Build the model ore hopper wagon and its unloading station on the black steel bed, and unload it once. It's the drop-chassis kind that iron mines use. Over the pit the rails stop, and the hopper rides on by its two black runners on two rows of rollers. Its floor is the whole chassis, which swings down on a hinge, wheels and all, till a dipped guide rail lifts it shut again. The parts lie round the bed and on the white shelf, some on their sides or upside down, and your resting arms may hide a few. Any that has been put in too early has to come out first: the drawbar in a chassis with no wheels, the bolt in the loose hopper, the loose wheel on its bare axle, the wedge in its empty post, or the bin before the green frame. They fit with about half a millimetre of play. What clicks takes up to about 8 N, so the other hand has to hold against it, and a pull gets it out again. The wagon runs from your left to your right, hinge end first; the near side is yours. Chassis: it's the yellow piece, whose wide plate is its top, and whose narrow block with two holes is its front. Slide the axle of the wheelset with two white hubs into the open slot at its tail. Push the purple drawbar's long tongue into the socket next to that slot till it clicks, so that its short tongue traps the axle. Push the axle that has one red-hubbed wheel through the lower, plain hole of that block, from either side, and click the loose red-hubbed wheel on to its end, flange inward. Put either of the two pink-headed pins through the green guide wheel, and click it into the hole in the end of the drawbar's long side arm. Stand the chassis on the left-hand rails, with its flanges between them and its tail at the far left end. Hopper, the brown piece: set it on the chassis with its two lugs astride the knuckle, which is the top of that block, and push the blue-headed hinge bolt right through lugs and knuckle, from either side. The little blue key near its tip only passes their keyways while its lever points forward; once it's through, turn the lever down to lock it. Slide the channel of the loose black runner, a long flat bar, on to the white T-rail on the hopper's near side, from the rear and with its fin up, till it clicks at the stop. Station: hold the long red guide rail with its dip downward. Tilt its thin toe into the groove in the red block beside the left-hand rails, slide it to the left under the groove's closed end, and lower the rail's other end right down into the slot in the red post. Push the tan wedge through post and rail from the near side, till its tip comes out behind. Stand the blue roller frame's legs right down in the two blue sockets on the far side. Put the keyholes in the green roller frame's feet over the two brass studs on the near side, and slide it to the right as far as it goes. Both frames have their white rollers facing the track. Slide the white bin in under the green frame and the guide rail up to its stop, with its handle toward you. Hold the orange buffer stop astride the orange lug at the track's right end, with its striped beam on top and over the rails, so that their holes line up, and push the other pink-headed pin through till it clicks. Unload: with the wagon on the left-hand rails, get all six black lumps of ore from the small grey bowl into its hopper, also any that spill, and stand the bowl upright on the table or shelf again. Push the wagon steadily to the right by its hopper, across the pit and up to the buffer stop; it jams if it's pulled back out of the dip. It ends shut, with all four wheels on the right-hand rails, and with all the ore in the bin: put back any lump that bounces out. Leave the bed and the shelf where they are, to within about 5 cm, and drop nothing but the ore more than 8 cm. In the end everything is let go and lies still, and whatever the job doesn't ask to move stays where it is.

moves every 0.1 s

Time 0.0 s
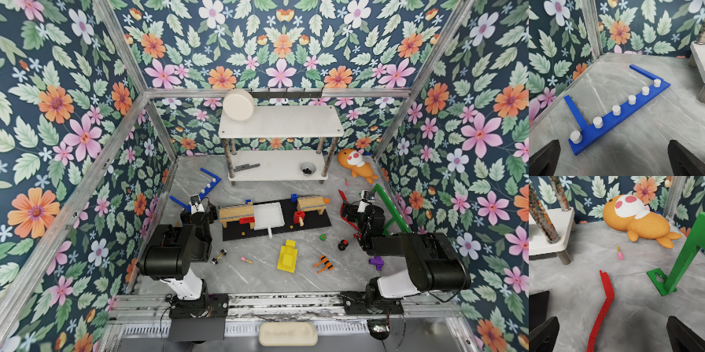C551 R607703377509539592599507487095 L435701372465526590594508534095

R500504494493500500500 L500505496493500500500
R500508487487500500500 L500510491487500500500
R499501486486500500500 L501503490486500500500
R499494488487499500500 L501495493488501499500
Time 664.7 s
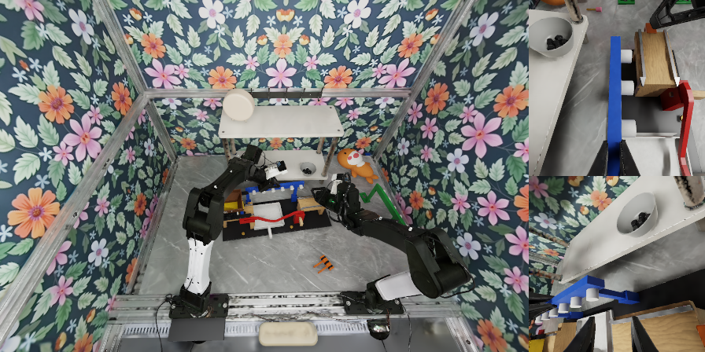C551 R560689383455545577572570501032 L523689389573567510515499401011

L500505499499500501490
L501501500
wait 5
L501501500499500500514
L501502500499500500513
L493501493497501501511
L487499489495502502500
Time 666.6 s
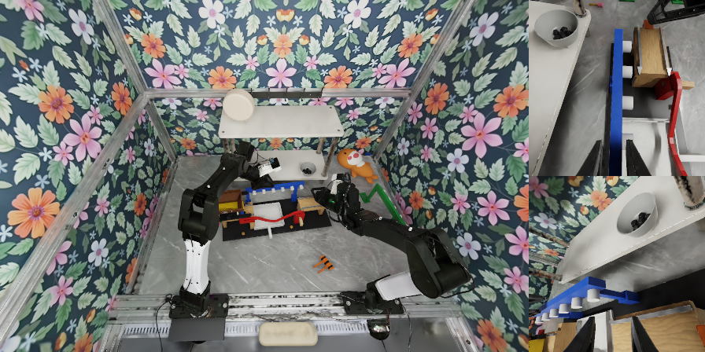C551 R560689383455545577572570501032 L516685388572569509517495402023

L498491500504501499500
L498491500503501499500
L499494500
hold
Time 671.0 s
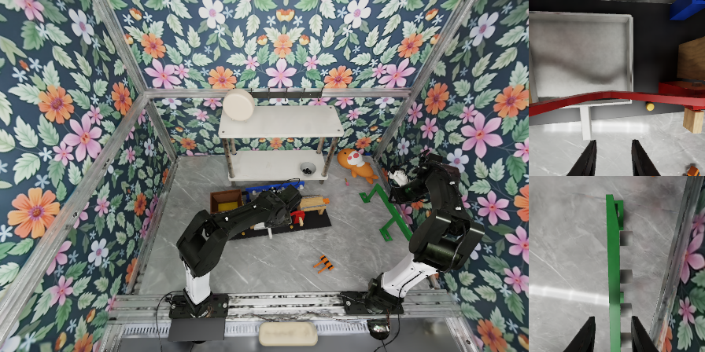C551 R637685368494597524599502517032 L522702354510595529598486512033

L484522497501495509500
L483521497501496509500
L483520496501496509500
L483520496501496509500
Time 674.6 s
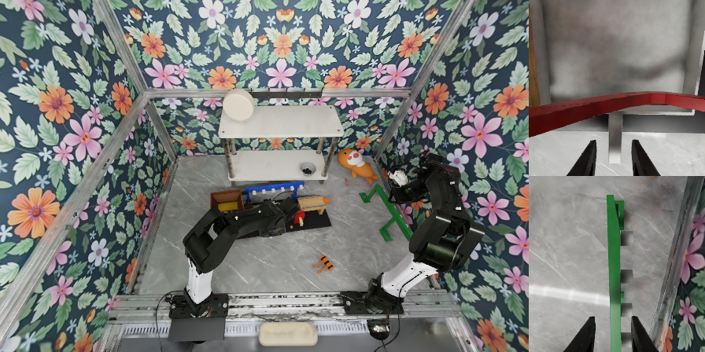C551 R637685368493597524599502517032 L514717350496597526599500517033

L500507504
L500507504
L500507504
L500507504
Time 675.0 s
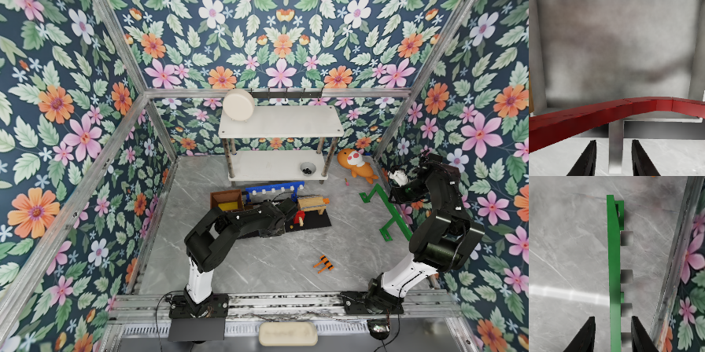C551 R637685368493597524599502517032 L514719351496597526599500517033

L501507504
L501507504
L501505504
L500503503
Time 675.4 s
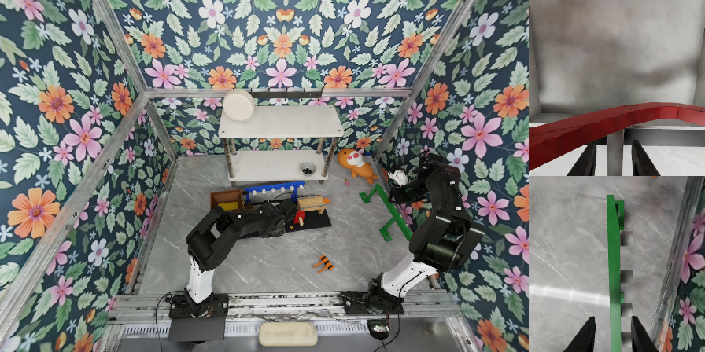C551 R637685368493597524599502517032 L514721351496597526599500517033

L500501503
L500501502
L501501502
L501501502
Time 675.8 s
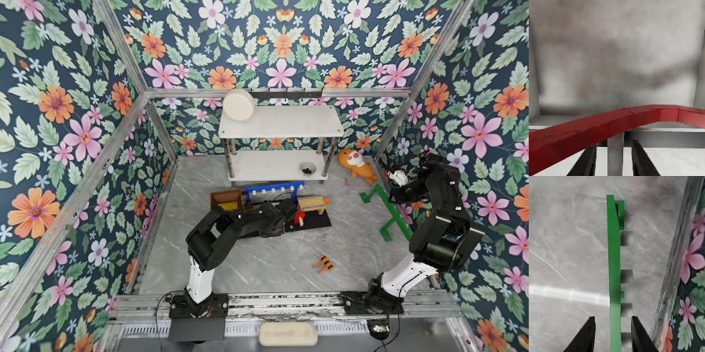C551 R637685368493597524599502517032 L514721352496596526599499516033

hold
hold
hold
hold
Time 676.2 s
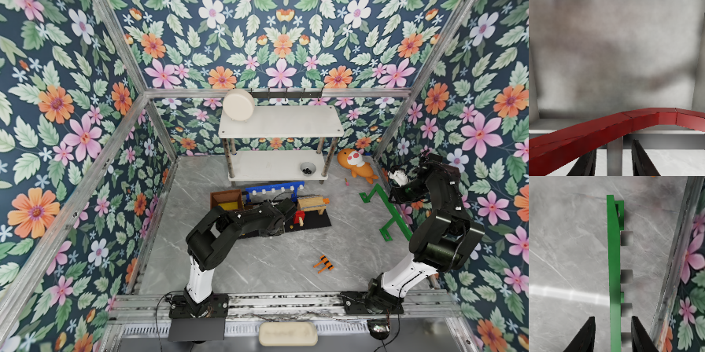C551 R637685368493597524599502517032 L514721352497596526599499515033

hold
hold
L500500500500499500467
L500500500500499500467
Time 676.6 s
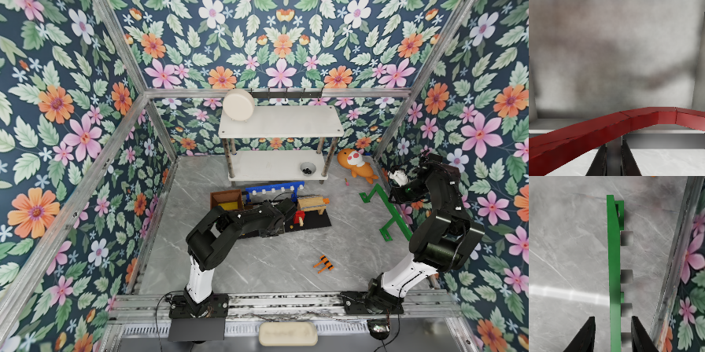C551 R637685368493597524599502517032 L514721352497597526599499515012

L500500500500499500487
L500500500500499500489
L500500500500499500489
L500500500500500500489
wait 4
L501499493
L503499485499500500490
L503499479
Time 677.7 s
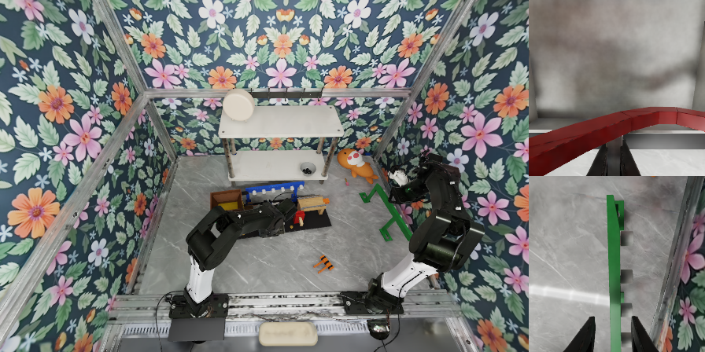C551 R637685368493597524599502517032 L514721352497596527599499516012

L503499474
L504499469
L503499468497500499490
L503499468496501499490
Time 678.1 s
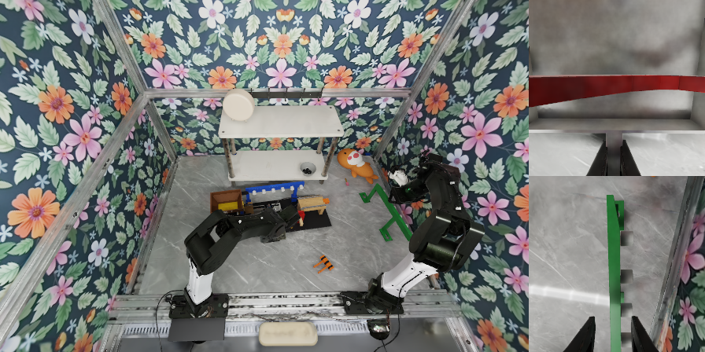C551 R637685368493597524599502517032 L515721346496596528599499517012

L503499467496501499490
L503499467495501499490
L503499465495501499490
L503499467495501499490
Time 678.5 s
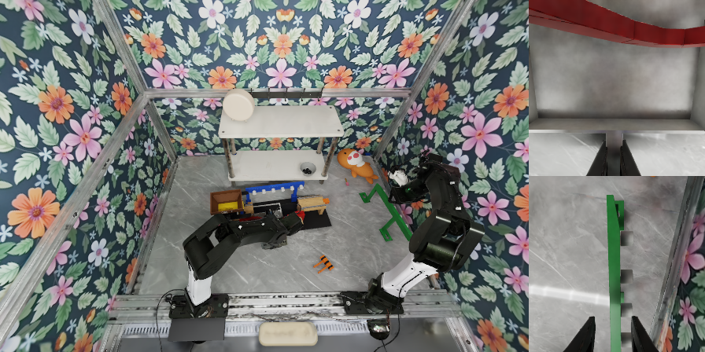C551 R637685368493597524599502517032 L516721340496596529598499517012

L503498469495502499490
L502498471495502499490
L502498472495502499490
L502498472495502499490
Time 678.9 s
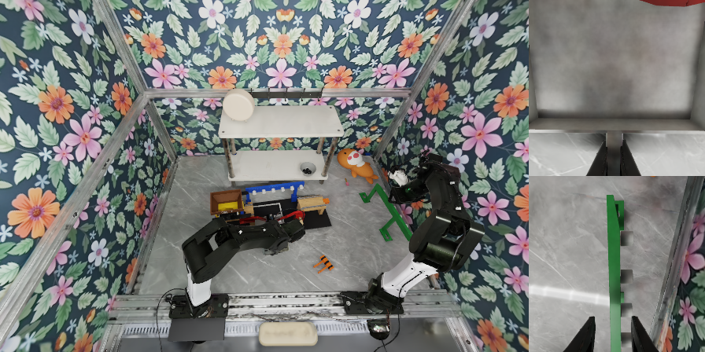C551 R637685368493597524599502517032 L517721335496596529598499518012

L502498473495502499490
L501498473495502499490
L501498473495502499490
L501497472495502499490
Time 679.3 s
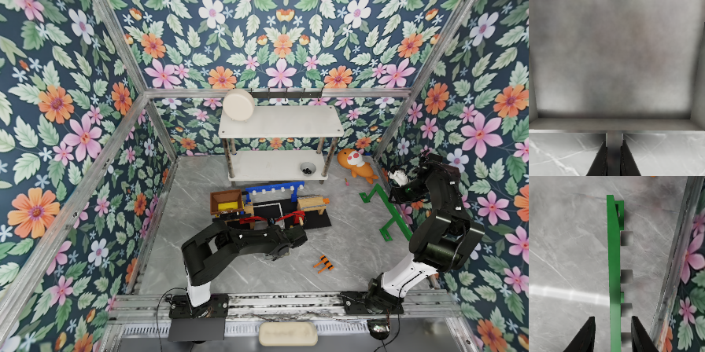C551 R637685368493597524599502517032 L518722331496596529598499518012

L501497473495501499490
L500497470496500500490
L500497467496499500490
L500497464497499500490
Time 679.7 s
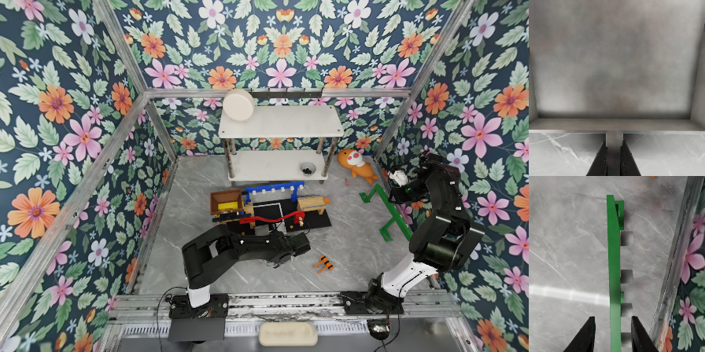C551 R637685368493597524599502517032 L520722325496596529598499517012

L498496465497499500490
L497496467497498500490
L496496469497497500490
L496496476498497500490
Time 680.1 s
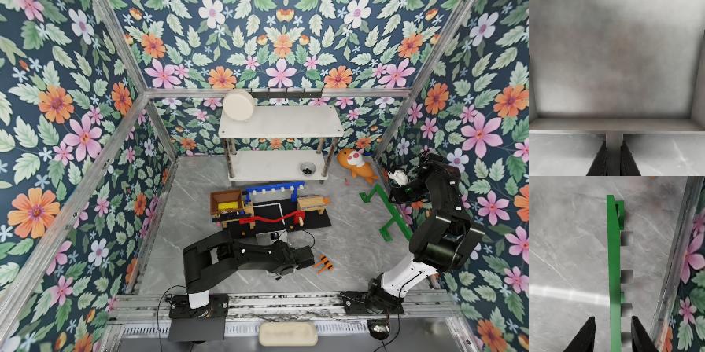C551 R637685368493597524599502517032 L521722316496596528599499517012

L496495479498499500490
L497494484
L498494485499501500490
L498494485
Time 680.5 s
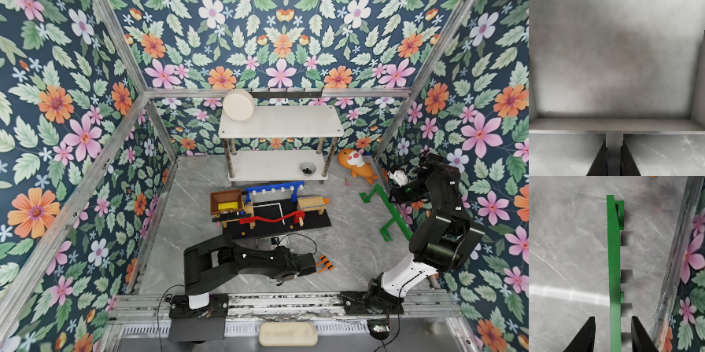C551 R637685368493597524599502517032 L522723311496596527599499517012

L497494488499501500490
L496496490
L496497491
L496499491
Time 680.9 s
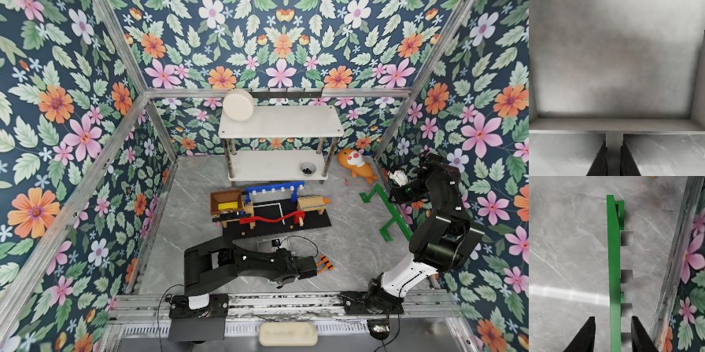C551 R637685368493597524599502517032 L522723310497596527599499516012

L496500490
L495500491
L495500492
L495500493
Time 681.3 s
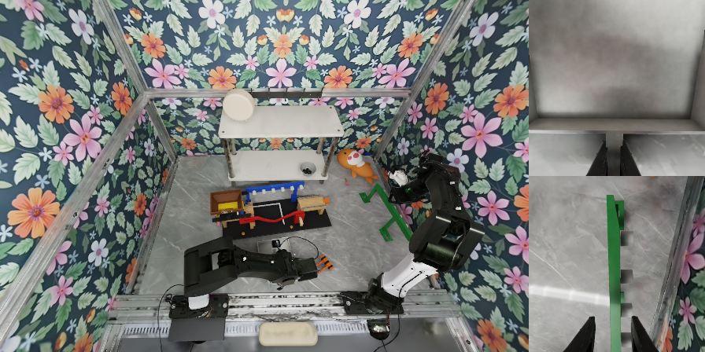C551 R637685368493597524599502517032 L522723309497596527599498516012

L495500493
L495500493
L496500493
L496500495
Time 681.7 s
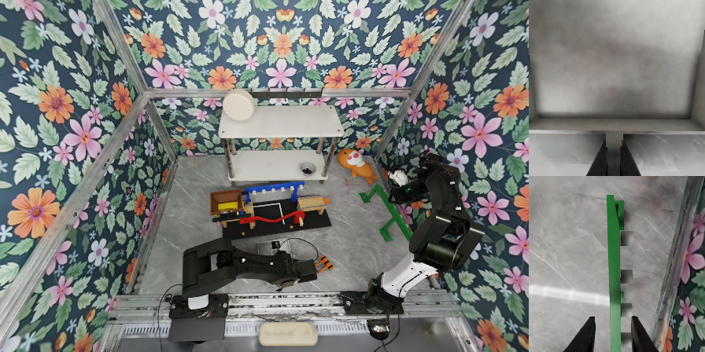C551 R637685368493597524599502517032 L522723308498596527599498516012

L496500497
L496500498
L497500498
L497500499
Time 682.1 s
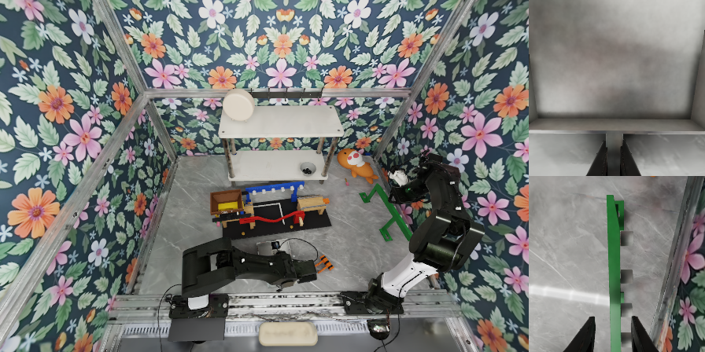C551 R637685368493597524599502517032 L522723307498596527599498516012

L497500499
L497500499
L497500500
L498500500
hold
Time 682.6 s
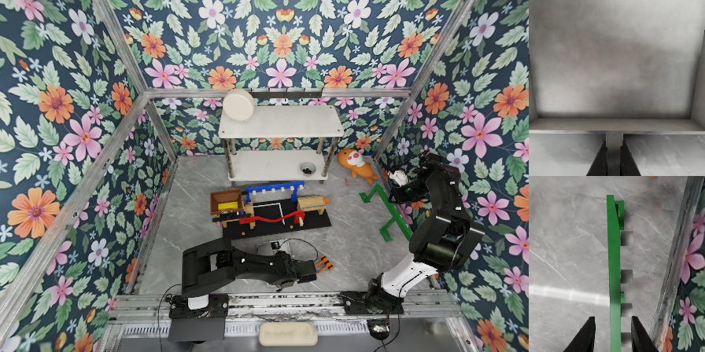C551 R637685368493597524599502517032 L522723307497597526599499516012

hold
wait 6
R499502501 L495500501500500502521
R498504503501499499500 L491500500500500504521
R499506503 L487491498500500506516
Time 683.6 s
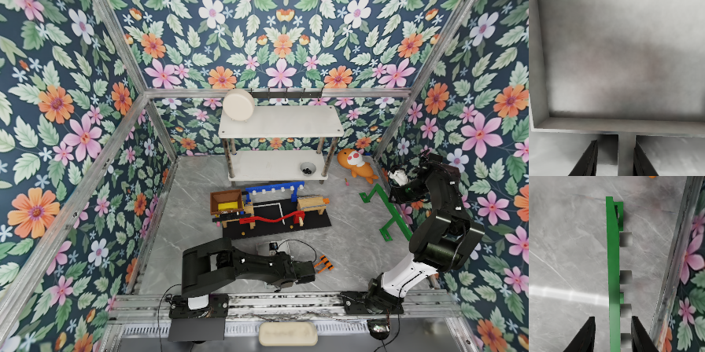C551 R637685369494597525599502517032 L518723306492597525599504516031

R498508503 L491480498500500504500
R498511501 L505471501502502499500
R496513500499498500500 L521464505504505492500
R497513499 L523465511506512491500
